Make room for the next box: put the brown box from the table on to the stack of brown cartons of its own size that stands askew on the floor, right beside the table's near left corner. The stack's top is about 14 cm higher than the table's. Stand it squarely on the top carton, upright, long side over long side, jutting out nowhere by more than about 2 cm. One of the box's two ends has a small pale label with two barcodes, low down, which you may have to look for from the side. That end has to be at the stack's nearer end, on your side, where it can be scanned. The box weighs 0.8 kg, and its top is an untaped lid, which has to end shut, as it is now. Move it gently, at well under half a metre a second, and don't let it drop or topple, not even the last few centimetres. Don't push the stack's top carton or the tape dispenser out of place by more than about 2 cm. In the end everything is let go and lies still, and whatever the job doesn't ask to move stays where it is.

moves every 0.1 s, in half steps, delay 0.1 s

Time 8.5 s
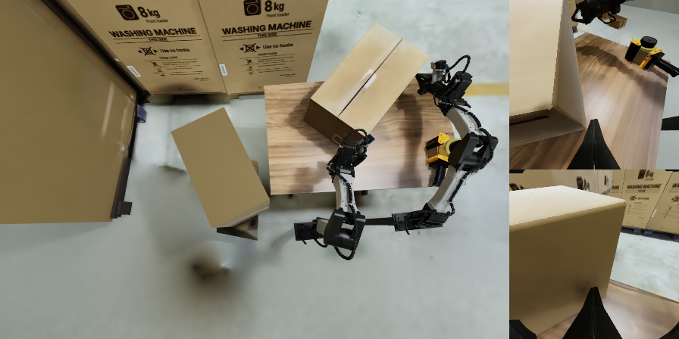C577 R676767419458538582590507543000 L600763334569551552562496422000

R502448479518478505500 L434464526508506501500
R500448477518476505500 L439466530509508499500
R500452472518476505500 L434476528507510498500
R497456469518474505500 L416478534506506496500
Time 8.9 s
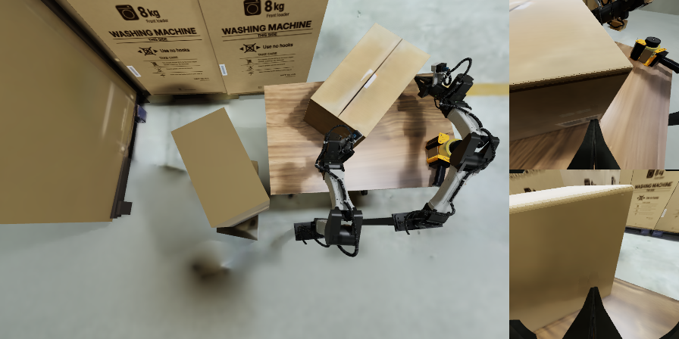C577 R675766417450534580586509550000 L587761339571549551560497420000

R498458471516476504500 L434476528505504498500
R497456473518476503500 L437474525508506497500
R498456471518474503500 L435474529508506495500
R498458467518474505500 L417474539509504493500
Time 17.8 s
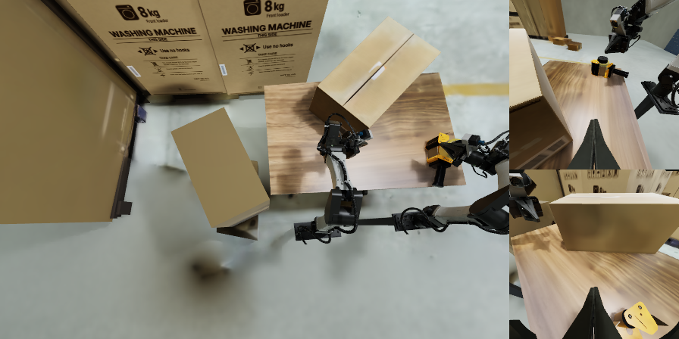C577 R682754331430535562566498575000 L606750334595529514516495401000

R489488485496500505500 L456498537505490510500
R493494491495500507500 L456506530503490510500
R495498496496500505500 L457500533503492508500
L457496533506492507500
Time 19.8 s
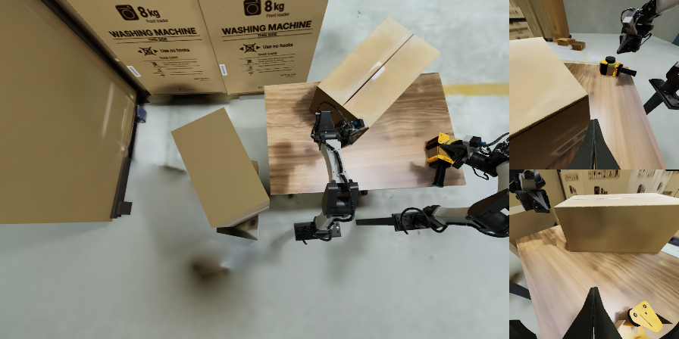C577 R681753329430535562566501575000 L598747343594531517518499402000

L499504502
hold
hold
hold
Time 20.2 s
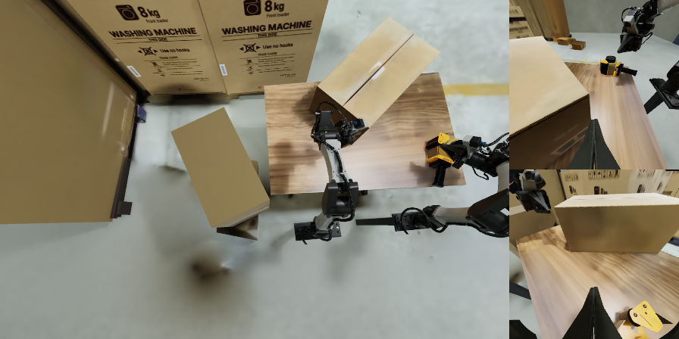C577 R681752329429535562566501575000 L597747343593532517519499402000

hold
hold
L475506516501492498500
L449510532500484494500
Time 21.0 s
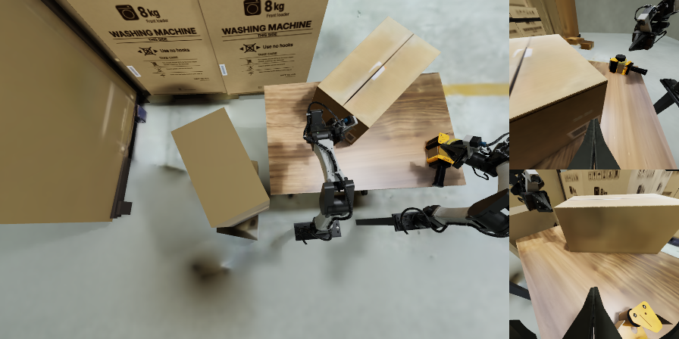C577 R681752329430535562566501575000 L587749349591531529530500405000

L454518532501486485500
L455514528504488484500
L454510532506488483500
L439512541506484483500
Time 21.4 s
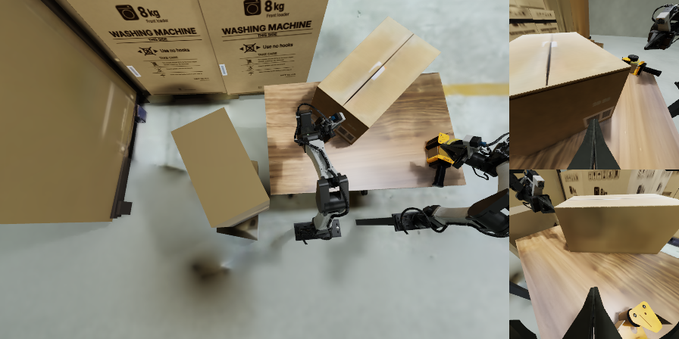C577 R681752329430535562566501575000 L576752357588527540542500409000

L454512530506488485500
L454512530506490485500
L456510532508490486500
L441512542508486484500
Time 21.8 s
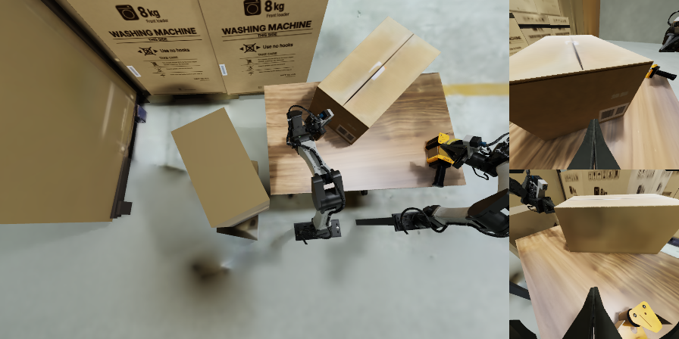C577 R681752329430535562566501575000 L568754362585523548549499413000

L431516546508484486500
L433514547509484486500
L436512549511486487500
L459498536512492492500
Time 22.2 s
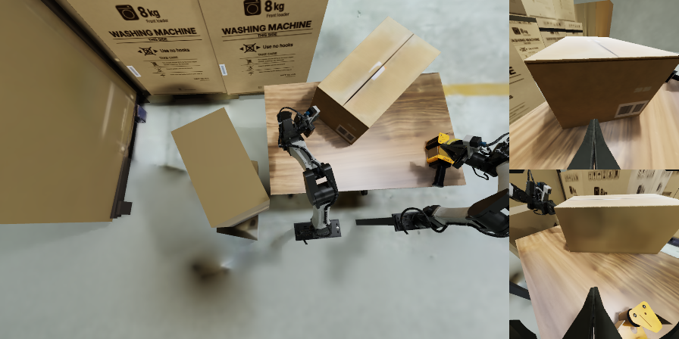C577 R681752329430535562566501575000 L556760370580518558559496420000

L462492543514492492500
L458486555517492494500
L448490570519490495500
L459494551514492497500
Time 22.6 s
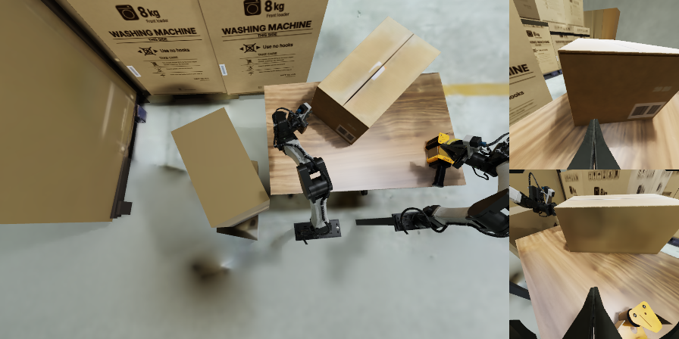C577 R681752329430535562566501575000 L548763379577513563564495423000

L467494554511492498500
L473494565513492499500
L470498585513492499500
L478504562509492499500
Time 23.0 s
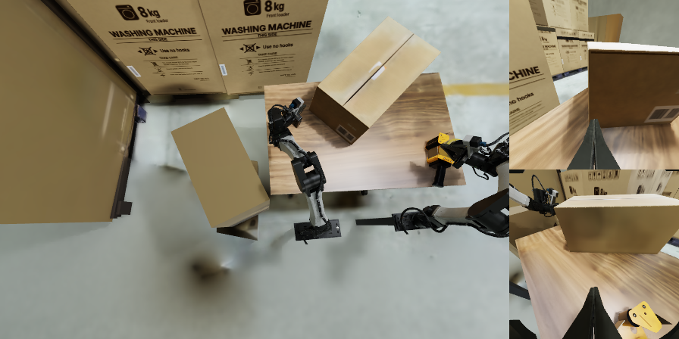C577 R681752329430535562566501575000 L543764389575509565566496425000

L493508564507496498500
L506504573507498498500
L509502583509500499500
L533508575504506500500
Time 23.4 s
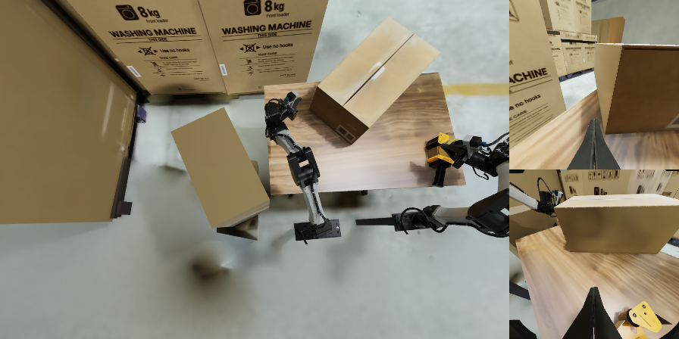C577 R681752329430535562566501575000 L540765398575507566566499425000

L555512564501510498500
L553512546497508497500
L554514533495508496500
L546514524494508498500
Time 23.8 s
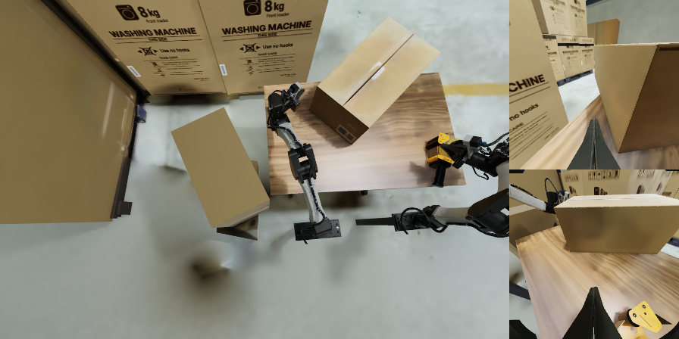C577 R681752329430535562566501575000 L547765406578505562562500422000

L540512524496506499500
L540512519496506499500
L535514515496506499500
L534514513496506499500
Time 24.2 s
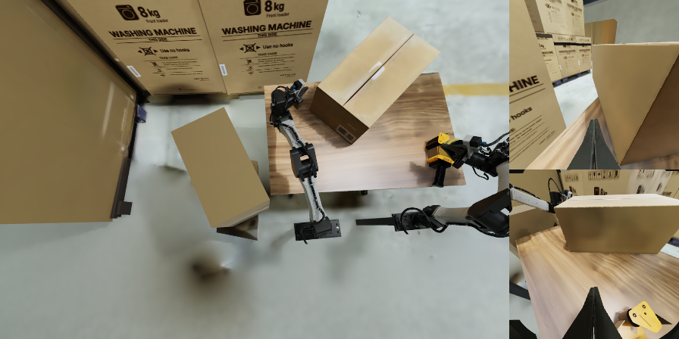C577 R681752329430535562566501575000 L550765408580505560560499420000

L532514512
L532512510498506499500
L536510512498506499500
L536510512500506500500
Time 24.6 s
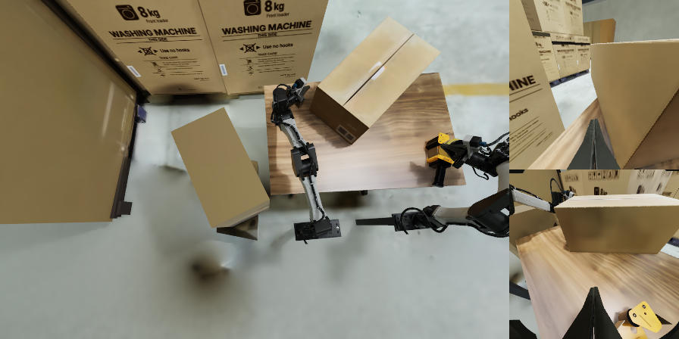C577 R681752329430535562566501575000 L552766410581506559559499419000

L535512509498506499500
L528512504
L522512504
L520512503
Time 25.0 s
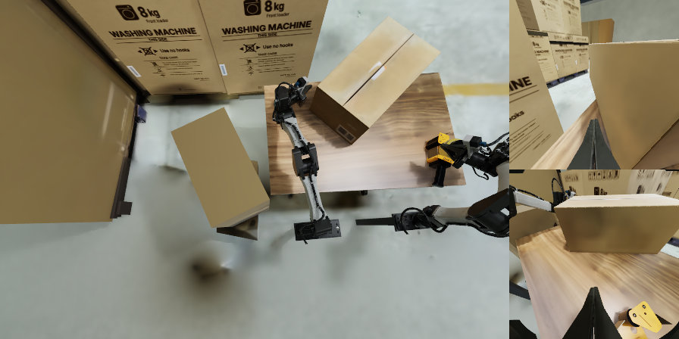C577 R681752329430535562566501575000 L554766411581506558558498418000

L518510503
L518510503
L518508503
L515504501
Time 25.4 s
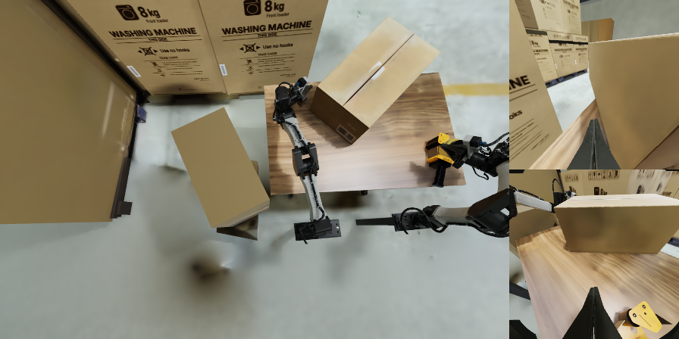C577 R681752329430535562566501575000 L555767411582506557557497418000

L506498500
L499496502
L496496500
L496496500
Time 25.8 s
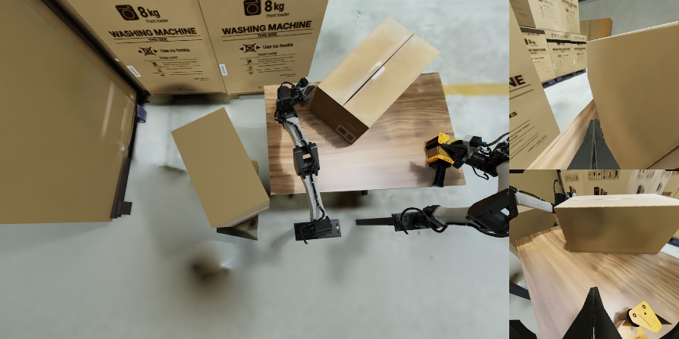C577 R681752329430535562566501575000 L557767411583506556556497417000

L496496500
L496496500
L496496500
L496498500
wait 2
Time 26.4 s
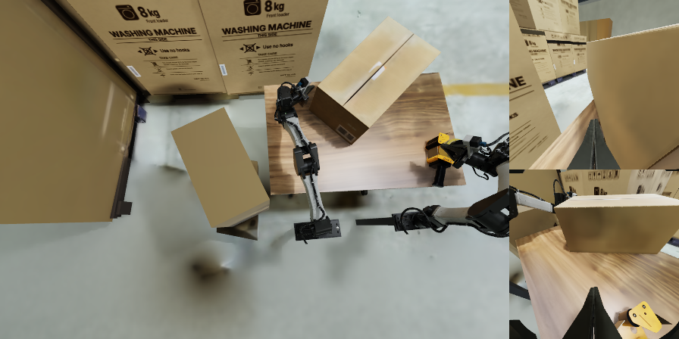C577 R681752329430535562566501575000 L557767411583506556556498417000

L519498479500516500500
L537498459500532500500
L543496439500532500500
L542494428500526500500
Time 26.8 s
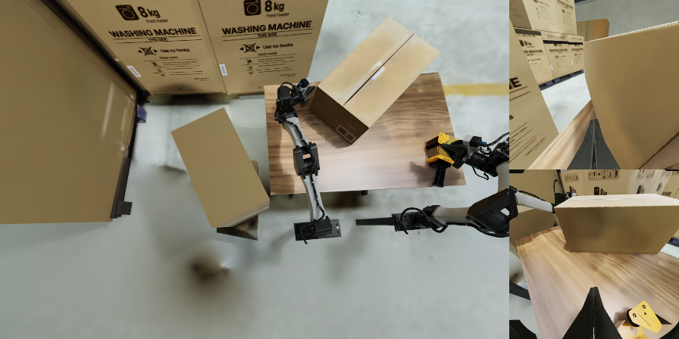C577 R681752329430535562566501575000 L559770407587506550550496413000

L546486413497520501500
L549450405507518505500
L542422430519516507500
L548416426521518508500
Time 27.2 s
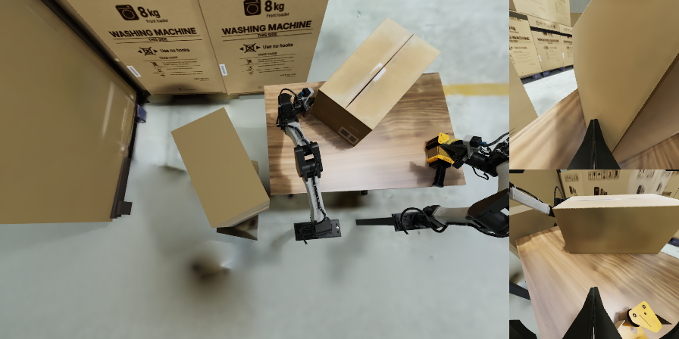C577 R681752329430535562566501575000 L562773397588509547548490413000

L555430418517518506500
L562448406509520505500
L568448402506520507500
L572448401504520506500
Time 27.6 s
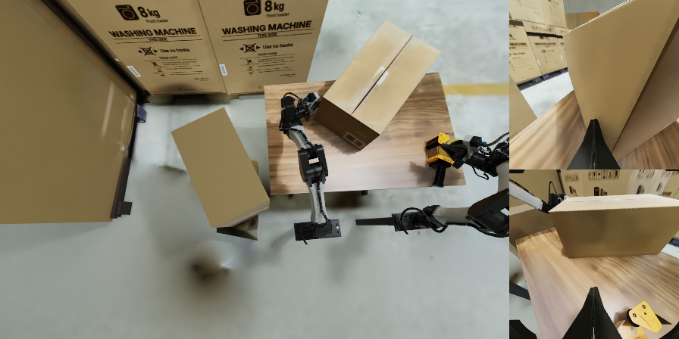C577 R681752329430535562566501575000 L566768388589511545546496411000

L573452399502520505500
L575454400502520505500
L576460401500518506500
L573464404497518507500
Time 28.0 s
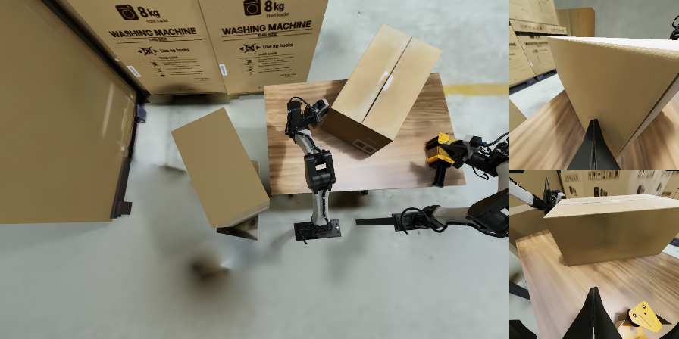C577 R681752329430535562566501575000 L574764376590515540541498409000

L576464403497516507500
L578466403497516507500
L576470403497514507500
L579470406496516509500
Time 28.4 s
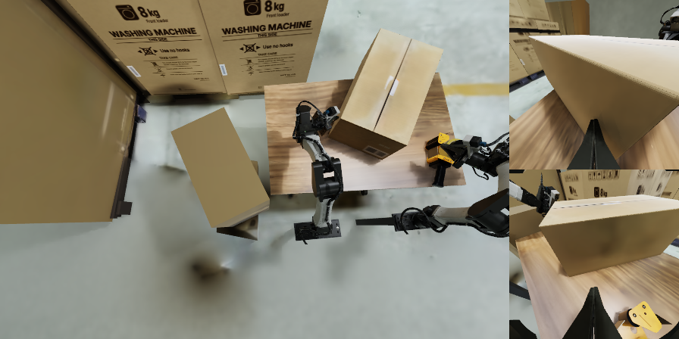C577 R681752329430535562566501575000 L584761365591520536537499407000

L581472407495514509500
L577474410494514510500
L578474408494514510500
L579474410494514510500
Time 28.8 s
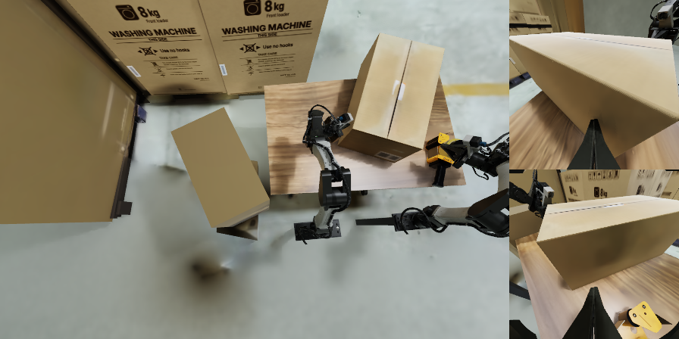C577 R681752329430535562566501575000 L594758355591525532533500406000

L562480423495510509500
L557484430493510508500
L550488436493508508500
L523476455492514505500
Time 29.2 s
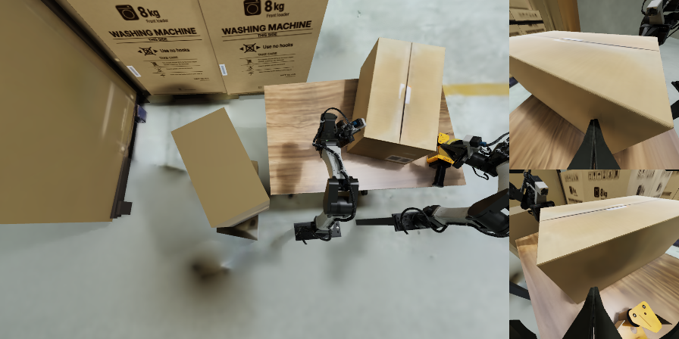C577 R681752329430535562566501575000 L602756349591530529530502405000

L498462471492520503500
L476446489493524502500
L467444496494526498500
L469476480489520496500
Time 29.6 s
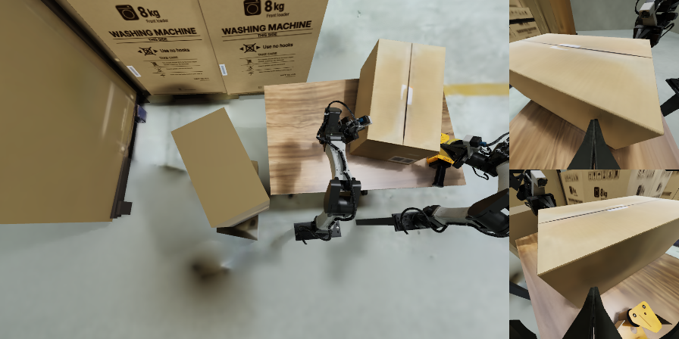C577 R681752329430535562566501575000 L602748352591534523522506403000

L482500463483516494500
L496506454481512493500
L504496463488510491500
L502486473493508491500
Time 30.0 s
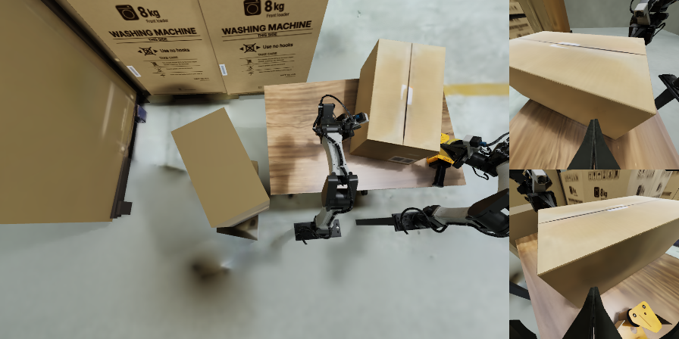C577 R681752329430535562566501575000 L599750350592536518519501402000

L502484477495506492500
L501484481495504492500
L499488487496502494500
L499490491
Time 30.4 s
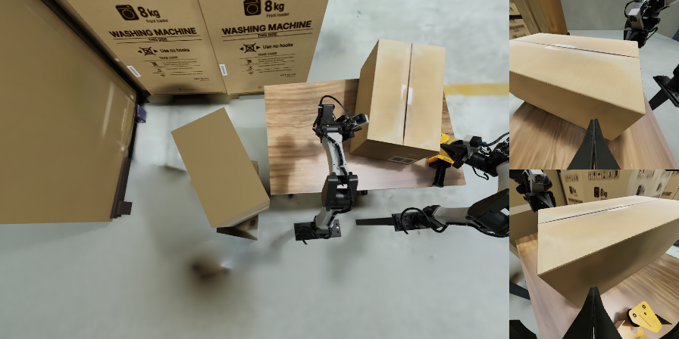C577 R681752329430535562566501575000 L600748348593533515516500401000

L498492495
L499494497
L498494499
L498496499
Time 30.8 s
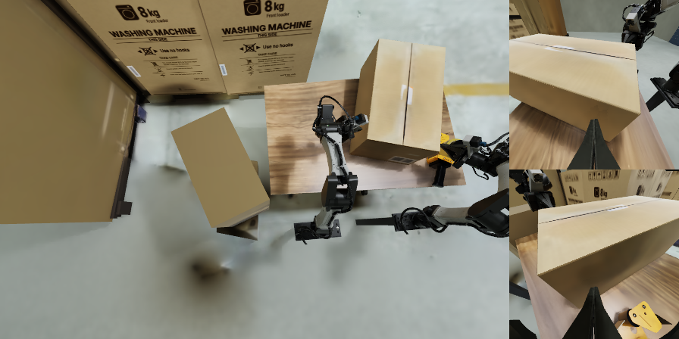C577 R681752329430535562566501575000 L599748347594532514516499401000

L498496499
L500496500
L501496498
L501496498
L501496498
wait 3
L500506500
